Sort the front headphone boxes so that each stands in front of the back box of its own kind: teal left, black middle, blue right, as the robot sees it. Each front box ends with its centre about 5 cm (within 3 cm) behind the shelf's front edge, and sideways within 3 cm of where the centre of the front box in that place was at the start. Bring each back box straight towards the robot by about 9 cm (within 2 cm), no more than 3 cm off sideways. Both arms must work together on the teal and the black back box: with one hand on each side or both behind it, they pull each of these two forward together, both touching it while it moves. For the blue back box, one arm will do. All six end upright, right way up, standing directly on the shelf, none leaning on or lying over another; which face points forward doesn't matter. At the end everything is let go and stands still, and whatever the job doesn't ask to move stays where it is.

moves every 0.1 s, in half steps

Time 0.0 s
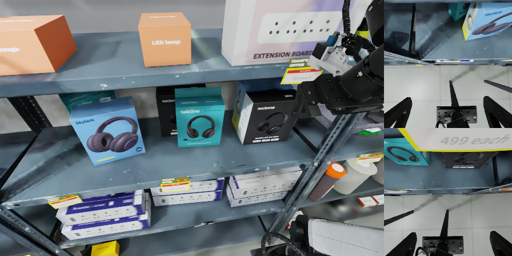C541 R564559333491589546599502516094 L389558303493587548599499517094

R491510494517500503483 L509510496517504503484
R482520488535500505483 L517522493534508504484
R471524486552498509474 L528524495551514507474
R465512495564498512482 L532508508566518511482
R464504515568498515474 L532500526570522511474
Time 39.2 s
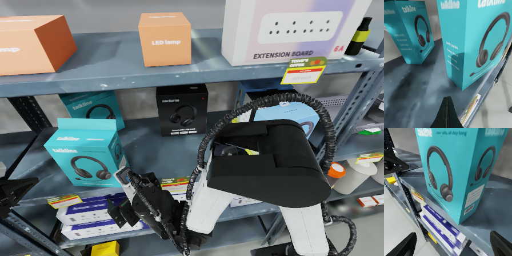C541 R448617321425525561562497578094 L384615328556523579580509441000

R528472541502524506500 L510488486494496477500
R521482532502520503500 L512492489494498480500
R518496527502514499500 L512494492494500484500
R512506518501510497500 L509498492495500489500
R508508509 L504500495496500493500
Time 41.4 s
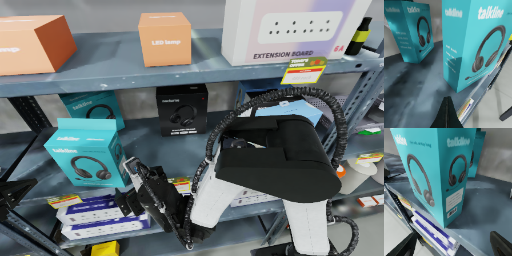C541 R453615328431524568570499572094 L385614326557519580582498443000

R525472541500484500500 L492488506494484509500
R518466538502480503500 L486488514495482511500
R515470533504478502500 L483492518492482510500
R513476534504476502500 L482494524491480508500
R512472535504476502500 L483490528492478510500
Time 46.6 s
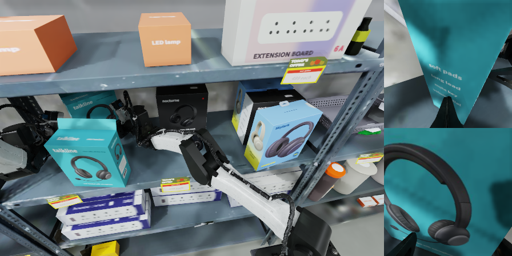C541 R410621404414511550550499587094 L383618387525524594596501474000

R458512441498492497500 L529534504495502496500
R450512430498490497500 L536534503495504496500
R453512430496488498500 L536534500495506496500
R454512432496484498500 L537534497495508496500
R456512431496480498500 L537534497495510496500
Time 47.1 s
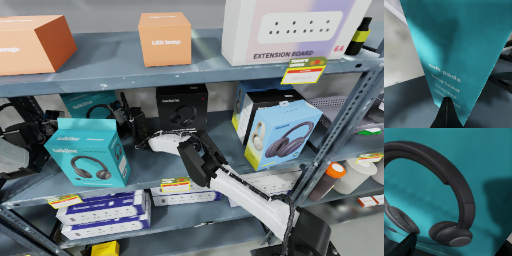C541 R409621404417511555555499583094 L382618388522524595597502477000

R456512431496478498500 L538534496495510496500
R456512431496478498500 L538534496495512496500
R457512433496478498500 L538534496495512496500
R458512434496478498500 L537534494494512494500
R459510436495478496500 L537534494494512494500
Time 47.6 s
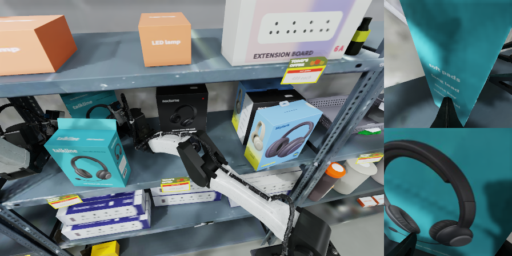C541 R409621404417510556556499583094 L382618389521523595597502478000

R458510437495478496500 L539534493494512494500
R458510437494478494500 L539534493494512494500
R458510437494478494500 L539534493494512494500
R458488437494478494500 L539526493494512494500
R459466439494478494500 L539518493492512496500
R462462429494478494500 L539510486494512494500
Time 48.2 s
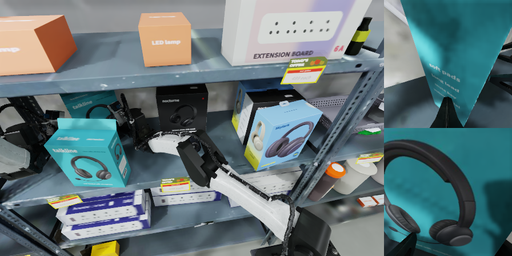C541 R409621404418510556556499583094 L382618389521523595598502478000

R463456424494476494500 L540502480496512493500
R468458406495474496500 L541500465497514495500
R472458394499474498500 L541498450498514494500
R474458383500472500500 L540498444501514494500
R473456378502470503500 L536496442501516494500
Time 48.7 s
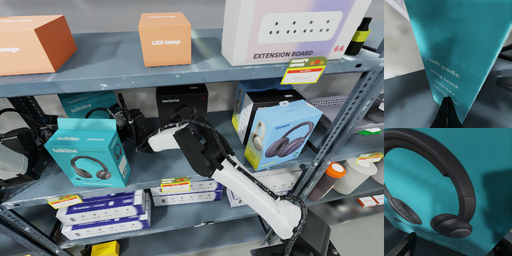C541 R413623396418520554555500583094 L383619382520524595598501479000

R475454380503470505500 L533496442504516495500
R475454380504470507500 L535494441504518495500
R478452382504470507500 L537494441507518496500
R481452385504468507500 L539492440507518496500
R481450392504470507500 L540492444507520496500
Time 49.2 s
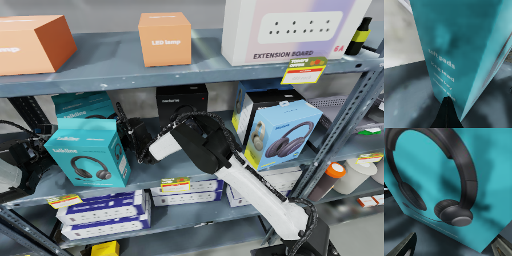C541 R416625382417524550552500586094 L383621372518524595598500481000

R480446398506470508500 L539490447507520496500
R476444417504472509500 L538488463507520496500
R473440434505474511500 L537486473505520497500
R474440455506476513500 L531484482505520497500
R480442463506476513500 L529484483505518497500
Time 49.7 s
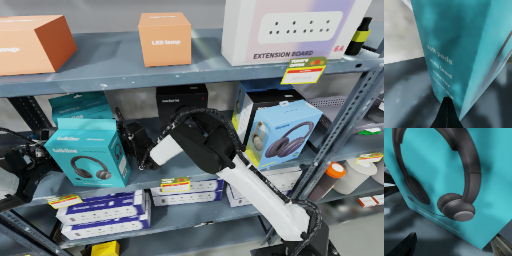C541 R417626376416525548549500587094 L384622368518523596598500481000

R495446482506476513500 L512486478505514497500
R512450499505478511500 L495488472505508497500
R527454518507478510500 L482488469503504498500
R539458536507482510500 L470490467503498498500
R537456540508488509500 L475492473
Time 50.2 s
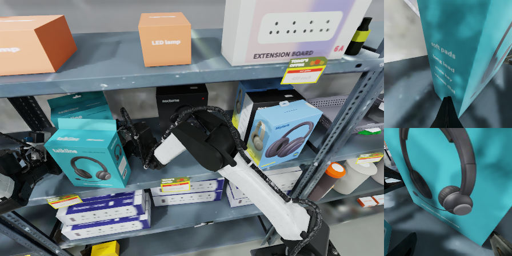C541 R418627374411525538540503591094 L382622365519522596598499480000

R531452542510494508500 L478490478
R525446541513500508500 L490490485
R522446540513502508500 L493492486
R531442546513504508500 L489478481502498499500
R541438550513506508500 L486464476503496501500
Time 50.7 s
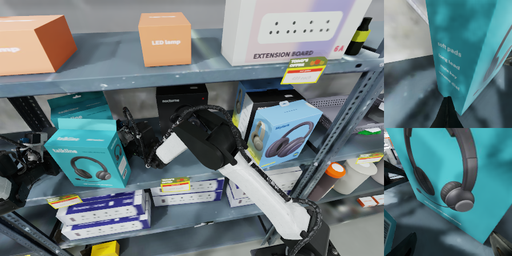C541 R419628373410525535537505593094 L381620364519520596598499481000

R551432555513506508500 L483448461502492499500
R560420561514508507500 L484444451499492498500
R567404564517508510500 L484466436492492496500
R572396565518508512500 L484490429488494493500
R573398552519506511500 L484522426484500491500
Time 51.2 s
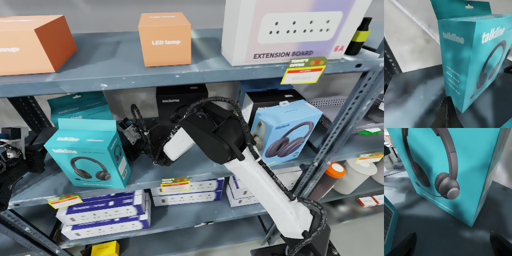C541 R427627374410528533536507593094 L377607356513516598599503486000

R574406539521504513500 L485542428483506492500
R558416536519504511500 L494540448487508495500
R540422541521504513500 L504530466489508495500
R528424549521506513500 L510520479492506496500
R527428551519508511500 L509520482492504496500
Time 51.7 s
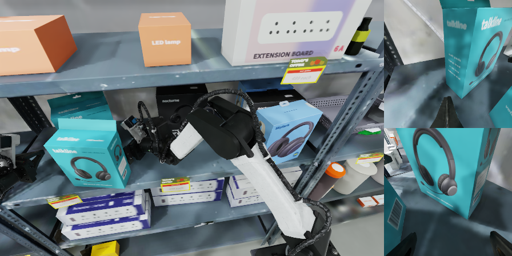C541 R431624372409527531534507594094 L375610351515518597599501484000

R529430553519510511500 L505520482491502497500
R529430553519510511500 L505520482491502497500
R527436547517510510500 L502516484493502497500
R516454530512506507500 L501508490
R505480511507502503500 L499504496
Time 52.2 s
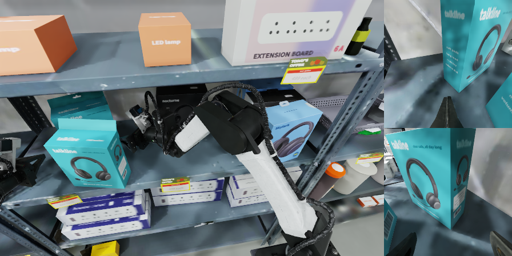C541 R435614380409519537537501593094 L376613349517522596599499483000

R498504497
R497514495
R498514497
R501514497
R502514499
R502514499
R500512500
R500512500
R500512500
R501512502
R501512502
R501512502
R500512500
R500512500
R500510500
R500510500
R524508493497506495500 L508494480494488502500
R548506485496514493500 L517490457487478502500
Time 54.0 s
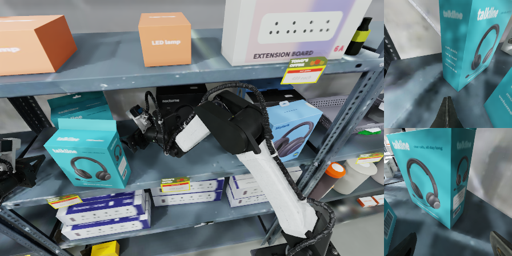C541 R437617379410522537538501592094 L377611347515522596599499485000

R568498479497518495500 L527490441479470502500
R568454486504520502500 L526502439476466500500
R558410497511520509500 L527524441471464493500
R552396501514518514500 L524542438469464490500
R553406503514518514500 L527548441468464488500
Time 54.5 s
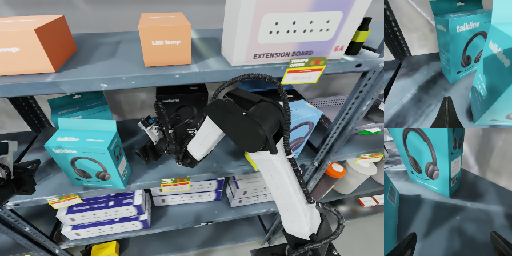C541 R450622372415532543546502589094 L385604335500526596600504499000

R554422505512518511500 L529546442471466488500
R558434507509520511500 L535546445472472487514
R557432510509520511500 L536552447472474487506
R559430513511520512500 L550558452469480487507
R562428516511520512500 L559560455469486490500
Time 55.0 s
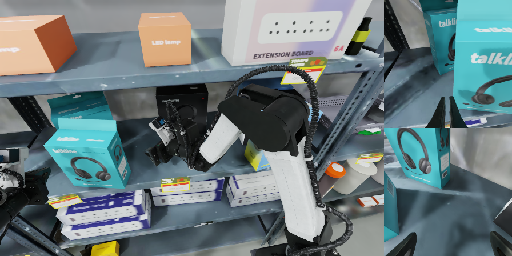C541 R461621369421535550554501584094 L398604328496531595600502504008

R563432518511522512500 L569558459466492492515
R561434519511522512500 L573556461465494495512
R557438520511520512500 L578550465466500499519
R556440523509520513500 L575534471469502501513
R557442524509520513500 L579508481478502503520
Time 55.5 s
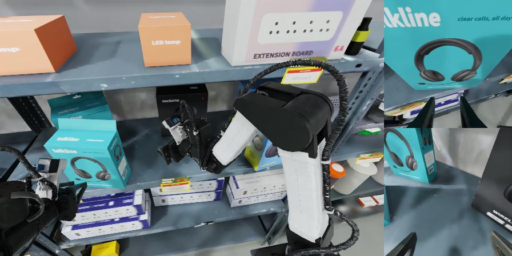C541 R473620371427536558562500578094 L421611321511545589599499488037

R557442524509520511500 L589492489483504504514
R557442527509522511500 L603488496486504504522
R556444530509522511500 L608488502489500505516
R556450530509520511500 L606482518495494503523
R555456528509520511500 L605474531502488499515
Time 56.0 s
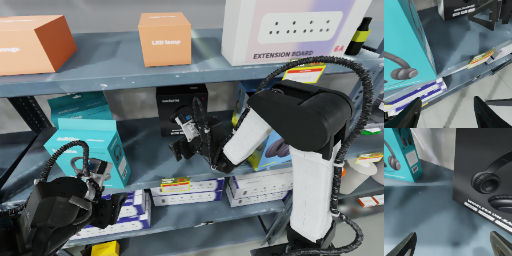C541 R484619374434537565570499571094 L447613317522559578596502472072

R552456528509520511500 L598466552511484495520
R548452528509518511500 L597462565516482492513
R546448532511518512500 L586466585518480490512
R546448532512518511500 L578470595519480489506
R548456533511518509500 L566476620522478490500
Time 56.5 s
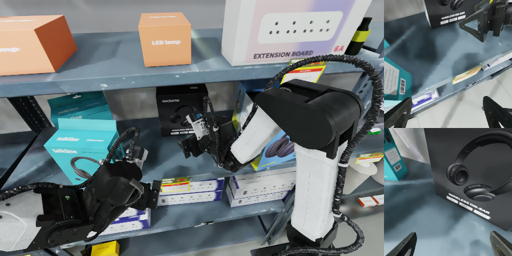C541 R493620378441538571577499564094 L465613328519558579597502475093

R550458534511518509500 L557482638525478490500
R550458539512518511500 L538488667527476494500
R550458541512516511500 L527492680530480494500
R544464540512514511500 L517496684534484497500
R537470540511512509500 L514502679534490497500
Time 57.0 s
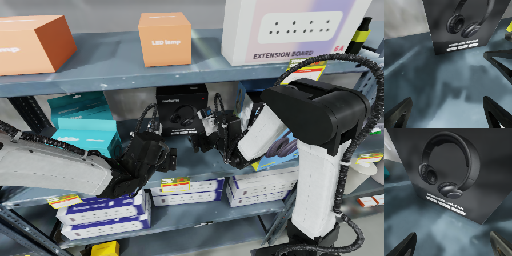C541 R502619383447537576582499557094 L470614357510549586599501488093

R528478541511508509500 L513508667534498497500
R521486546510504508500 L515512659535504495500
R514484549511500509500 L513512631534508497500
R501472552515496512500 L515512605532510498500
R492462539517494510500 L518502563523510499500
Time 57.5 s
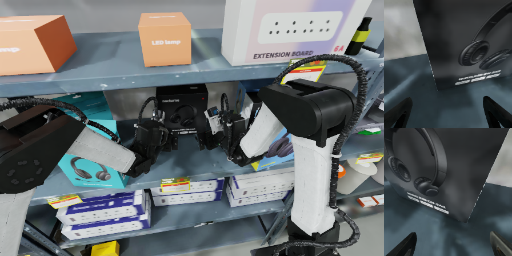C541 R509623390452538579585500552094 L469619386509534594599501490093

R486460526516492509500 L521494534518508498500
R485458517516494509500 L518492517512506499500
R488460518514494507500 L514498514509502499500
R490460517514496507500 L512504514507500500500
R490462517513496505500 L511506512
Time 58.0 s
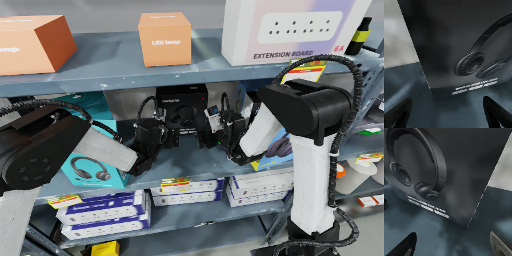C541 R508622391450535579585501553094 L471617389513529595599500487093

R491468516512496507500 L507510507
R495478511508498504500 L504512502
R499488506 L500506500
hold
hold
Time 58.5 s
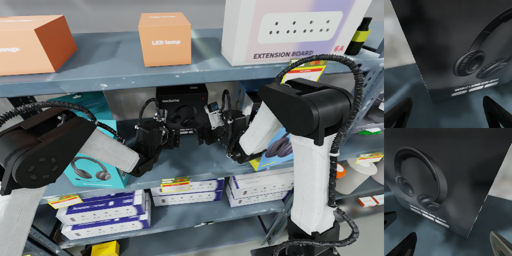C541 R507618393448530580584501555094 L471619390513528595599500486093

hold
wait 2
R508502504500506500500 L491498504498490501500
R513502508503510501500 L486494507498480501500
R505508521504502502500 L488504525503490501500
R495516535508490504500 L496526537504504499500
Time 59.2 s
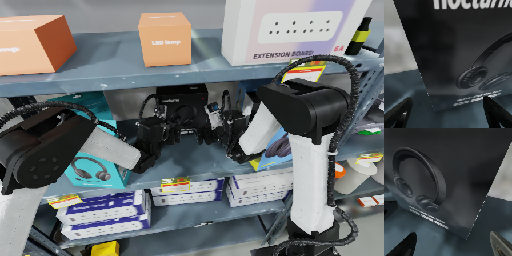C541 R507619395448529580584500554094 L471615393509523597600500491093

R487524538509480506500 L501546538507516500500
R478526532510470508500 L507546539513524501500
R463514510509474506500 L520520530512520499500
R452500496508482504500 L541492518511516498500
R450490483506488501500 L555476504509512496500
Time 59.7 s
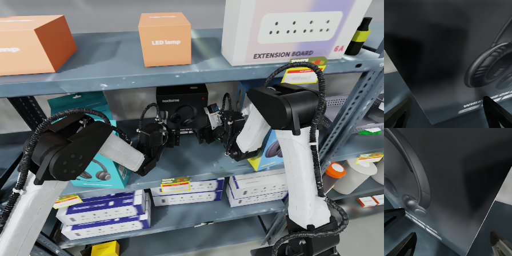C541 R505623401440524576578501562094 L471624399514520597599502485093

R448490480506492501500 L559478494507510496500
R450496476 L557494484503508498500
R458498477 L552506480
R463498477 L547506480497508499500
R464498479 L545506482497510499500
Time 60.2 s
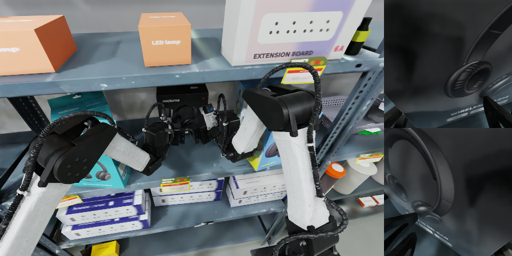C541 R502623400441523577579500561094 L475621399513517598599502487094

R466498477501492502500 L544504483497512499500
R464498476499490503500 L544504483497512499500
R464498476499490503500 L542504484496514498500
R466498475499490503500 L542504484496514498500
R467498476499490503500 L540504485496514498500
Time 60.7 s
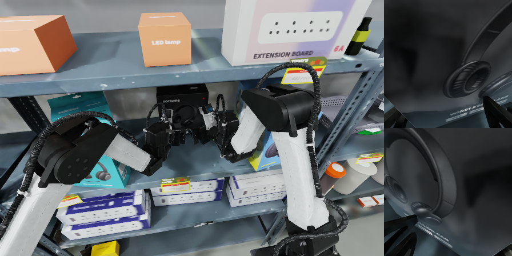C541 R502623400442524578580499560094 L476621399512517598599502488094

R470498477499488503500 L539504486497514499500
R470498477499488503500 L537504487497514499500
R472498476499486503500 L537504487497514499500
R472498476499486503500 L537504487496514498500
R472482476499486503500 L537484487496514498500
